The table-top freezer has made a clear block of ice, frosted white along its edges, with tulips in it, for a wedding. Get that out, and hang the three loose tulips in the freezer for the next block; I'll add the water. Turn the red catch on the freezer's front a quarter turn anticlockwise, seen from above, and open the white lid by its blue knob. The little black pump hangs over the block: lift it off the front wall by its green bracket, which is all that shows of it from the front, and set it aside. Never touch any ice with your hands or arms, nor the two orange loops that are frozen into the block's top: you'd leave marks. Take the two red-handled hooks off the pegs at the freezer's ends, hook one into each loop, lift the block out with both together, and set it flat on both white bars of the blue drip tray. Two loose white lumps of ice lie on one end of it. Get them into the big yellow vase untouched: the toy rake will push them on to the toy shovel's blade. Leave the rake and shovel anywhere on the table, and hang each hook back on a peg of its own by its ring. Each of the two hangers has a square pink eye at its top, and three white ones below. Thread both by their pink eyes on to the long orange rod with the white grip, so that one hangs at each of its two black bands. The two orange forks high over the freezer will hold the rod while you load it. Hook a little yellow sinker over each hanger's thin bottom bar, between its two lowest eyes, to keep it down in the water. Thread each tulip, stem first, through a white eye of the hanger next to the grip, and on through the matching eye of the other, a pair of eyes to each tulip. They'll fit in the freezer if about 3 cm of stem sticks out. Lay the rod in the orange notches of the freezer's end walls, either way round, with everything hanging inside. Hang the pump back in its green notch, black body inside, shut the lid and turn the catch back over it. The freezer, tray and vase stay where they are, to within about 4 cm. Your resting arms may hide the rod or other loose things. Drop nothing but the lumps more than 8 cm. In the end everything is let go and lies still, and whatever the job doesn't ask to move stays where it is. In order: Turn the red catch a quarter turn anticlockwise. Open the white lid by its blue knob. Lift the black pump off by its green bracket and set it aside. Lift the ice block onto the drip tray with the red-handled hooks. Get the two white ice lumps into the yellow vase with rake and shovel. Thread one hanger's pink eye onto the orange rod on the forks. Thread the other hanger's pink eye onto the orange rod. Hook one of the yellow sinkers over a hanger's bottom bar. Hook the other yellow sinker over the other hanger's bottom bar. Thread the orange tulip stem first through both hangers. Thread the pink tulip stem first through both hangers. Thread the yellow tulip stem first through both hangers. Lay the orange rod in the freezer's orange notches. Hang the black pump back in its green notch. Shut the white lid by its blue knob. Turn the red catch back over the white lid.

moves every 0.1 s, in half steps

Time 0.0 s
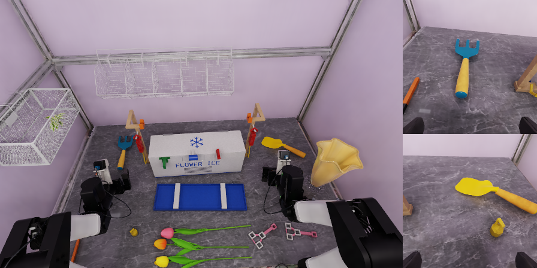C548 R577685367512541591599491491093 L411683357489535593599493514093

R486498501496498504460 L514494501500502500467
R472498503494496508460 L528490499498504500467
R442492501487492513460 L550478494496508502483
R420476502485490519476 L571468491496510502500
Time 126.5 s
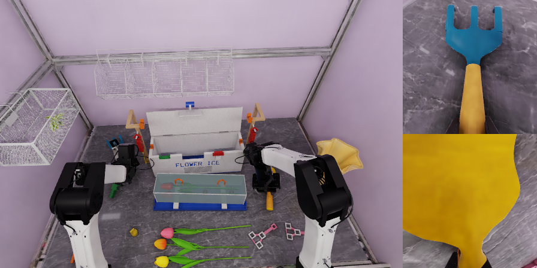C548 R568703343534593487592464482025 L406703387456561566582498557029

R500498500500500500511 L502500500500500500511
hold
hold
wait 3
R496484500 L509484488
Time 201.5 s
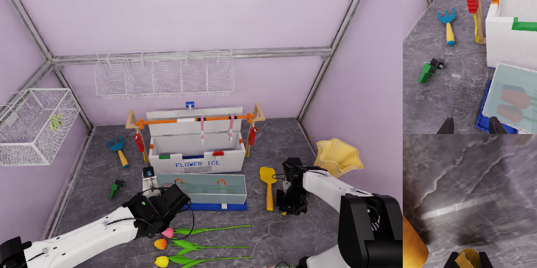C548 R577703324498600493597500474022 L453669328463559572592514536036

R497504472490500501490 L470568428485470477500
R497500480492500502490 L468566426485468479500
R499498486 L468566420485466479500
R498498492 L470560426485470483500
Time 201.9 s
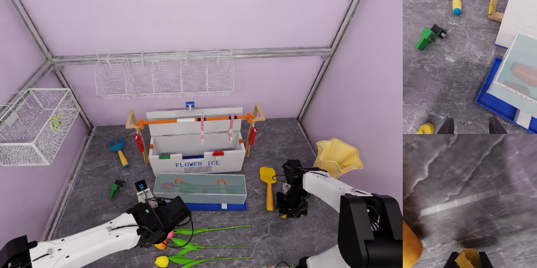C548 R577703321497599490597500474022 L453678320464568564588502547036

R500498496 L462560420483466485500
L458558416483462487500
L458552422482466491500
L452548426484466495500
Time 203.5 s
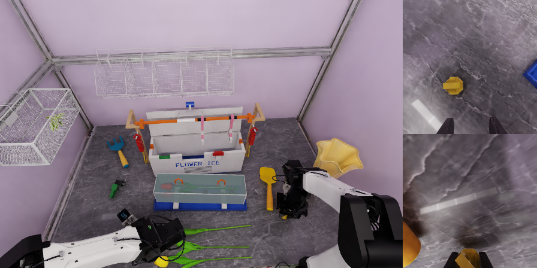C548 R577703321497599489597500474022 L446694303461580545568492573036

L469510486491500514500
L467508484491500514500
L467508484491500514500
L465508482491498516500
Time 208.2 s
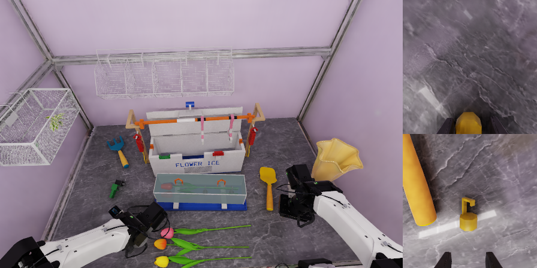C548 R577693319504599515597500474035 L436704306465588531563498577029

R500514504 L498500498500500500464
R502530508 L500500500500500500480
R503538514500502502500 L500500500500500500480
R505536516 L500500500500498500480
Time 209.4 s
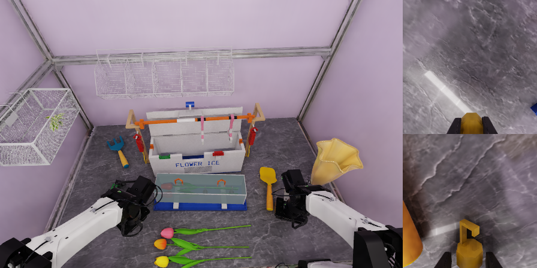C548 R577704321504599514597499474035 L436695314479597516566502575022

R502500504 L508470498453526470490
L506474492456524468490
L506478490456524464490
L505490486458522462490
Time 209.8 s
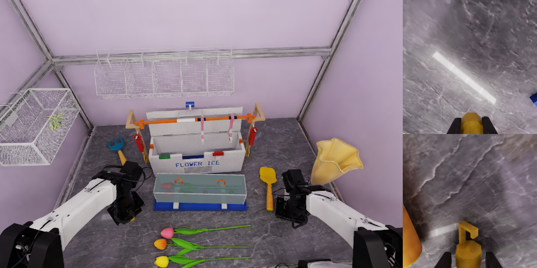C548 R577704322504599514596499474035 L435692315494600496572507569022

L505500482460522460490
L507514476460520458490
L509524474462518458490
L511526477468516458490
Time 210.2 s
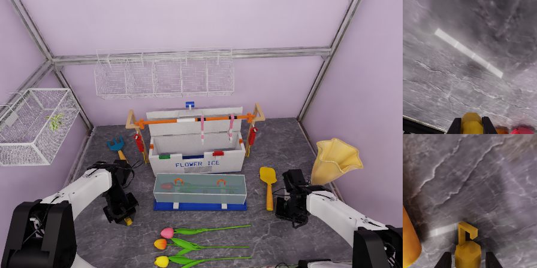C548 R577704322504599514597500474035 L432696311510596475577508563022

L513522481474512463490
L515516485482510467490
L514506491487506475490
L514506493489504479490
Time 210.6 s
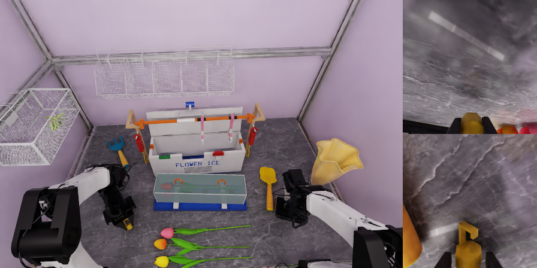C548 R577704322504599514597500474035 L433700309521592467580503559022

L512506493491502484490
L512510493491502486490
L510510493491500488490
L510512495493500490490
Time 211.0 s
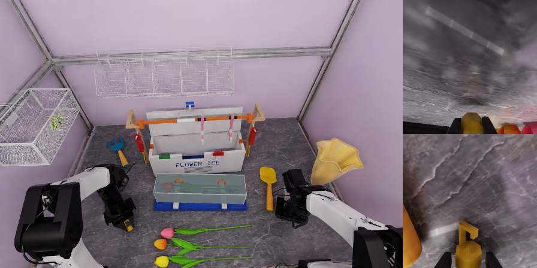C548 R577704322504599514597500474035 L433702308524590464581501558022

L510512497494500492490
L510510497496500492490
L510506497496498494490
L510504497496498494490
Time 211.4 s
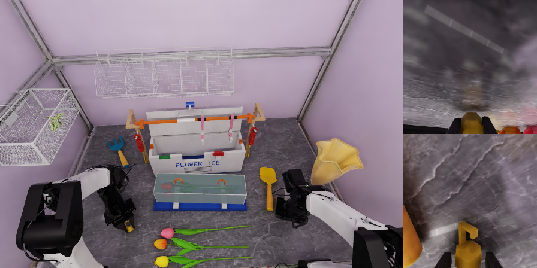C548 R577704322504599514597500474035 L433703308525590464582501558022

L508502496496498494490
L508502496494498494490
L508502496494498494490
L508502496494498496490
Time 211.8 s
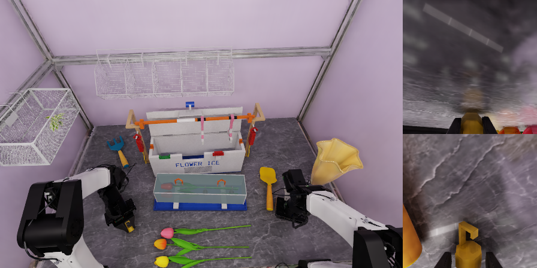C548 R577704322504599514597500474035 L433703308527589463581500558022

L506498498
L504498498
hold
hold
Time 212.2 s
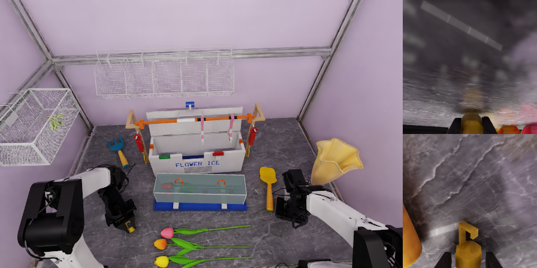C548 R577704322504599514597500474035 L434703308528588462581499559022

hold
hold
hold
R502500500502500500464 L500498502502500502516
R500500500502500500464 L500498502502500500516
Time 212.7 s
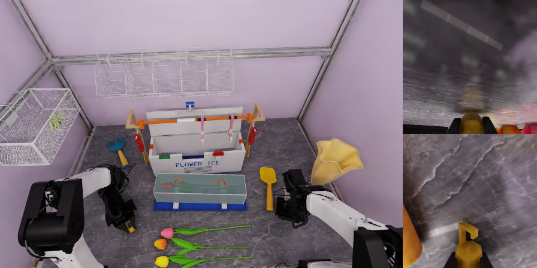C548 R577704322504599514597500474022 L434703308528588462581499559029

R500500500500500500479 L498500502502500500514
R500500498500500500479
R500500498500500500479
hold
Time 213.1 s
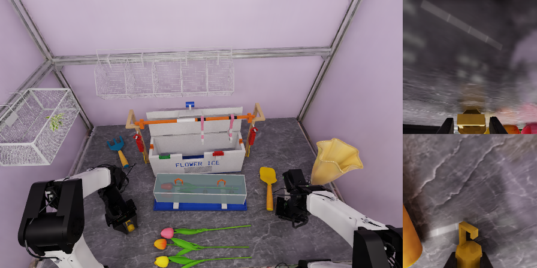C548 R577704322503599514597500474022 L434703308528588462581499559036

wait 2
R500496498 L498490504
R500494498 L496480506
R500468498 L491456512
R500444498 L487434515502500502500
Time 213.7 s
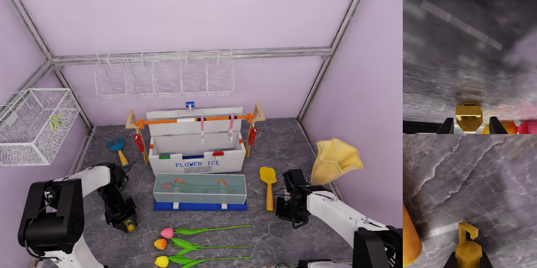C548 R577703321504599513597500474022 L434701309528588462581499559036

R500428502504498504490 L488432509506502508500
R502426506508494508490 L490440496509504514500
R506454502511486515490 L497462480515506525500
R506478500513478521490 L499480476520506533500
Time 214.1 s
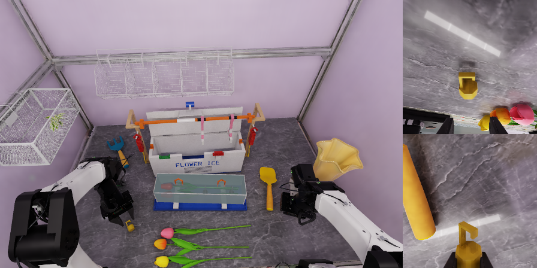C548 R578694323501598518596504474022 L432693311524592468581499558036

R504494504521472525490 L503496474526504535500
R500502508527466525490 L499506484532500536500
R497500516537462524490 L494510498540496534500
R499492526545458520490 L494510510546494532500
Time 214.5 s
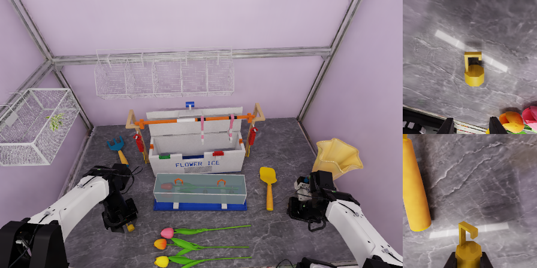C548 R582695321485595527597519485022 L435691305508598482584504555036

R501486530551458515490 L493510516551492531500
R500482532556458511490 L493508520553490527500
R500478532558460505490 L493508524547490520500
R502474532558462501490 L493504528541490516500
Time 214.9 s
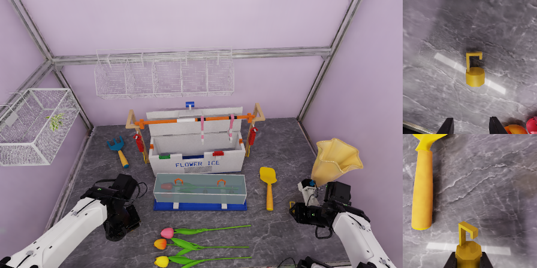C548 R584696323475586544596526502022 L436692304497600502583501556036

R504468530560462495490 L493504530529490511500
R507466528560464493490 L495502526520492509500
R507464528561466489490 L493502522514494507500
R505462528561466487490 L495502518512496505500
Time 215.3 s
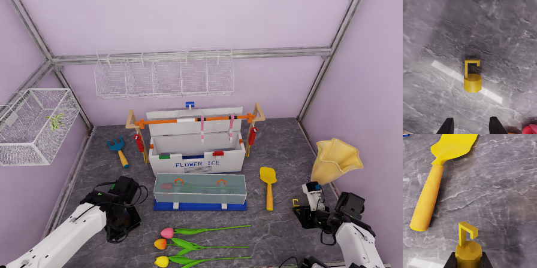C548 R587694325472574561596521519022 L435692305494600508581500559036

R500456538561466485490 L495504516510498504500
R498452546561468483490 L495504516510498504500
R489446556561468485490 L497502512508500502500
R483444561559468489490 L498500508
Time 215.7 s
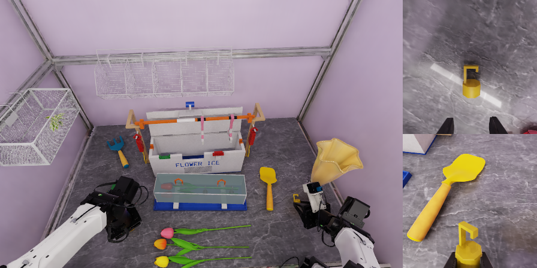C548 R588690330469560574594508534022 L435692307493599511580499559036

R472440571556466495490 L500500506
R460436576556464497490
R442432575554460503490
R432428571552462507490
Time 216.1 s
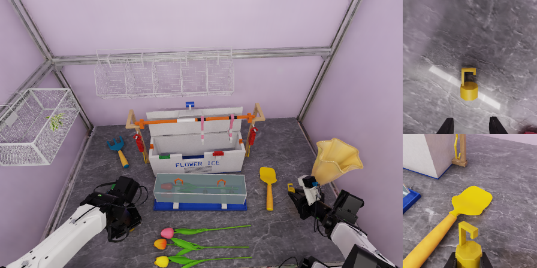C548 R582685339457544579587499549022 L435692308493599513580498559036

R445436553542470506490
R440436543540470508490
R432436539538466510490
R438448529532470510490
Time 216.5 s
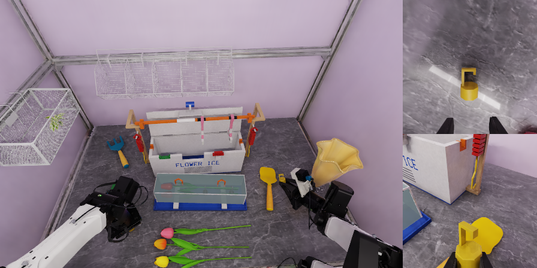C548 R573679346444531577580493560022 L435692308493599513580498559036

R431448523529468511490
R425442518533466514490
R433450513527468511490
R430452503527466511490
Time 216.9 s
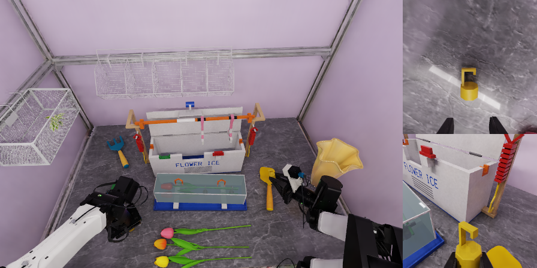C548 R564675349432520571571491570022 L435692308493599513580498559036

R424446496529464511490
R430454495526468509490
R427458484525466511490
R425454478527464511490
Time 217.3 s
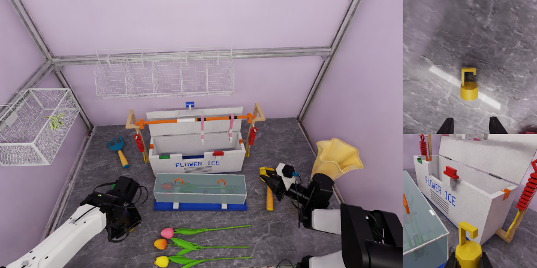C548 R553671348421510561560488579022 L435692308493599513581498559036

R433462479522468509490
R433460481521472511490
R431456485521474511490
R426456502517480515490
